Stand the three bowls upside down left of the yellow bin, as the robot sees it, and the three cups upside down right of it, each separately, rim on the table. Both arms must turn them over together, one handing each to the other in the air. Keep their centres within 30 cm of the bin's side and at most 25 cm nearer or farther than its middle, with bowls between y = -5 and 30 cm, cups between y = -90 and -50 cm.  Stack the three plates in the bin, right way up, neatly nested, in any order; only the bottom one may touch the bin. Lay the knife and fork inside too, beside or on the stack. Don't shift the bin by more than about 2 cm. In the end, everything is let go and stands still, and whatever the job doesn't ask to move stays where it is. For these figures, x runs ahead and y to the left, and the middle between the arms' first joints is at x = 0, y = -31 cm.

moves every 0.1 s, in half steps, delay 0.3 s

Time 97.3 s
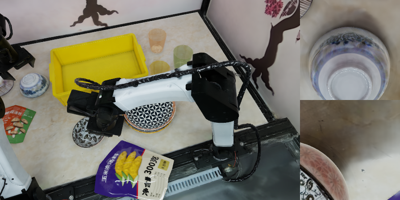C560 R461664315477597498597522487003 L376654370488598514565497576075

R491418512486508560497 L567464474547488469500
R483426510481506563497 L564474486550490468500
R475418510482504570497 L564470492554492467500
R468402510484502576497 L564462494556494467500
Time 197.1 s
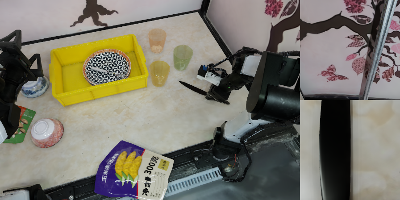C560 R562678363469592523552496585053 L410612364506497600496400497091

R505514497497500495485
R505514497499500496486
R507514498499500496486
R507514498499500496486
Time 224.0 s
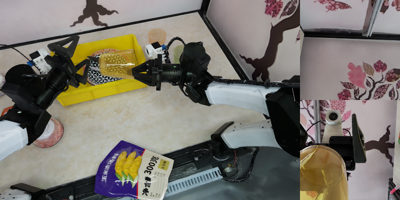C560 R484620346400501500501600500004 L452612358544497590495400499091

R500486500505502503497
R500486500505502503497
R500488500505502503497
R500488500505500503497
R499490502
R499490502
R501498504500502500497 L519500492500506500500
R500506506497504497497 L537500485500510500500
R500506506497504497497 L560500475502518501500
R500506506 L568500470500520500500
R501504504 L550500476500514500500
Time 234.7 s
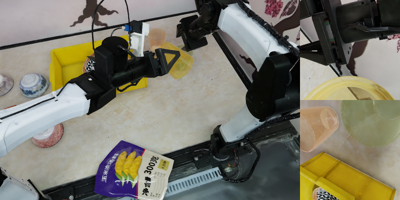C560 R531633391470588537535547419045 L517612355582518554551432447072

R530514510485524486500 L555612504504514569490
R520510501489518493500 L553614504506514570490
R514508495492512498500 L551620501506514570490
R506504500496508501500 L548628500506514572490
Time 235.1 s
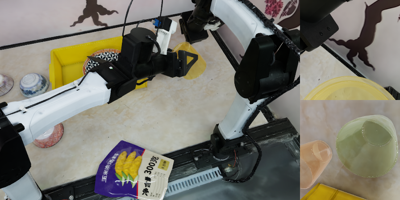C560 R536635397487594532529534411045 L529615358581530551559452435072

R503502503498508501500 L545640502504512571490
R503502503498508501500 L543652501504512571490
R503502505498506501500 L521644497498508562490
R501502504498506501500 L507654496494506552490
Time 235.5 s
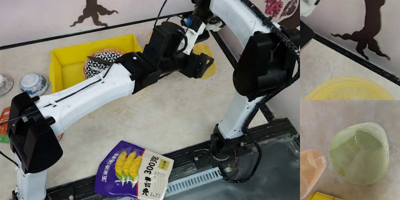C560 R538635396490595530527531409045 L542618360577540549561474425072

R501502504498506501500 L499660498492502545490
R501504504498506501500 L504662501492502539490
R501504504498506501500 L502638501491500533490
R501504504498506501500 L499636496489500526490
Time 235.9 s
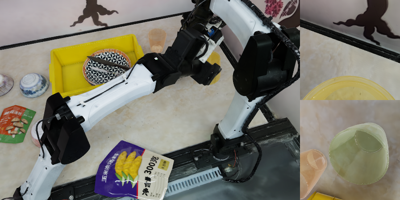C560 R538635396491595530526531409045 L550628361571551548560491421072

R501504504498506501500 L497626495491500520490
R501504504498506501500 L497624497492498516490
R501504504498506501500 L493622496489498518490
R501504504498506501500 L489632493487498519490
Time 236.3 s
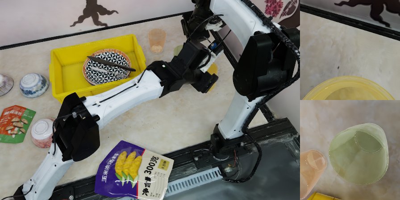C560 R538635396491595530526531409045 L552641363567556548560497420072

R501504504498506501500 L488628491487498519490
L486622490487498519490
L487614488487498517490
L485610488487498517490
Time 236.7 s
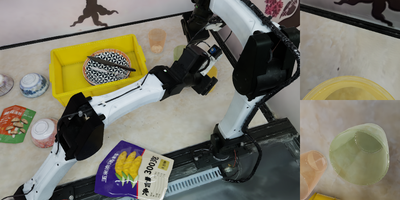C560 R538635397491595529525530408045 L553646364568555549559498420072

L485610486487498519490
L485608486487498519490
L483610485487498519490
L481612485485498519490
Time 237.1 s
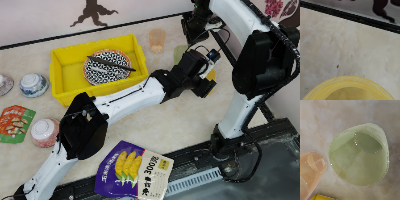C560 R539636397491595529524530408045 L553650364568555549559498420072

L481610485485498519490
L481604485485498519490
L480600482485498519490
L480596482484498521490
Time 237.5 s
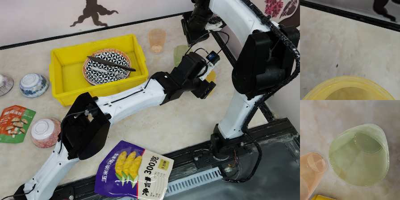C560 R539636397491595529524530408045 L554653365568554549559498420072

L480594482484498521490
L480592482484498521490
L480592482484498521490
L480592482484498521490
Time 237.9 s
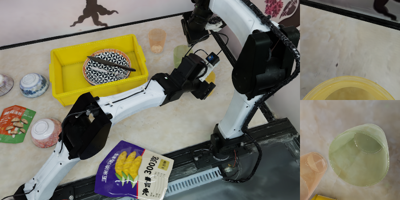C560 R539636397491595529524530408045 L554654365568554549559498420072

L480592482484498521490
L479586484485498519490
L479568484488498515490
L484538490491498510490
L491512496497498505490
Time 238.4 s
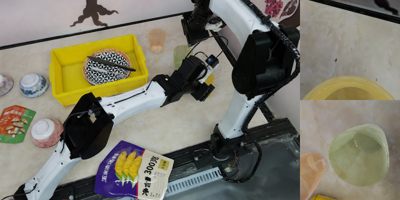C560 R539636397491595529524530408045 L554659364567557548559498420072

L495504497
L495504497
L495504497
L494504498
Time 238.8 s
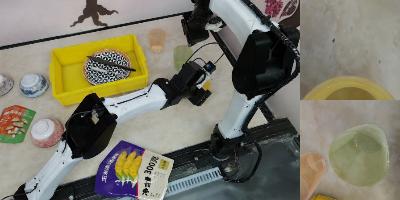C560 R539636397491595529524530408045 L552665363564562546560498420072

L495506497
L495504497
L494504498
L495504497
L495504497
L495504497
L494504498
L495504497
L495504497
R502522494494500498500 L495504497497498503521
R503544488486500496500 L493504496497498503521
R507574481479500494500 L493504496497498503519
R509598473471500492500 L493504496
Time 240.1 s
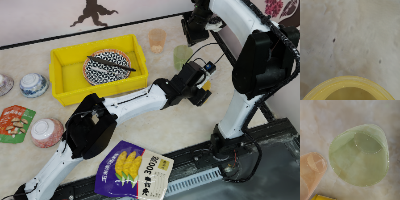C560 R539636397491595529524530408045 L552665363563562547560499420072

R509590473473500493500 L493504496
R507582481474500495500 L487480493
R506580485476500496500 L481458487
R504576486476500496500 L472430480
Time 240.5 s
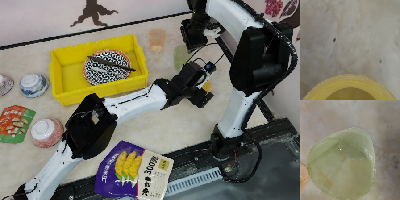C560 R540645395494598519524520405045 L552665363563562547560499420091

R502574484476498496500 L467398477
R500562484480498497500 L469370477
R500542485486498498500 L466354479502498492500
R500526485492498500500 L461362477500498492500
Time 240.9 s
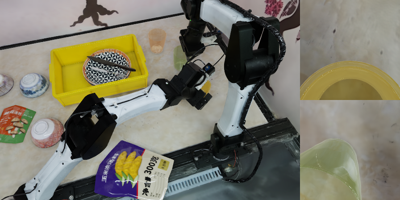C560 R541656394497600508524508403045 L550666361561565545560499420091

R500516484494498500500 L455376476498496493500
R500514484494498500500 L461412477495498495500
R501514482492498500500 L450422478493494488500
R501514482492498500500 L437428481489490480500
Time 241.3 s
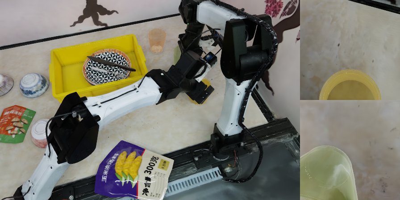C560 R541660394498600504524504403045 L547648359563562547560499420091

R501514482492498500500 L427420487488486474500
R501514482494498500500 L424400499490482460500
R501514482494498500500 L422392504491480448500
R500512484494498500500 L446408502495486455500
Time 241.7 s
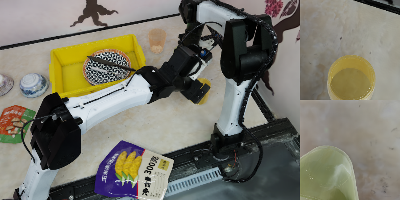C560 R541661394498600504524504403045 L540643355562564546563495422091

R499508487 L450418503494486453500
R499506489 L450426503495484449500
R499508489 L430434498490482446500
R499506489 L422422506491478442500
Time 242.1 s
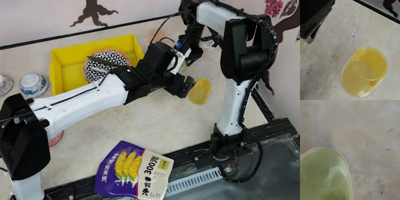C560 R541661393498600503524503403045 L527636356565557550569481431091

R499506489 L423408511494478438500
R499508489 L426406505494478436500
R499508489 L427412501494480436500
R499506489 L425418501494480438500
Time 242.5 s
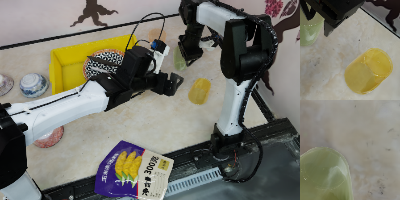C560 R541661393498600503524503403045 L515636356569549554572463442091

R499506489 L425420501494480438500
R499508489 L423420500494480438500
R499508489 L421420500494480438500
R499506489 L421422500493480440500
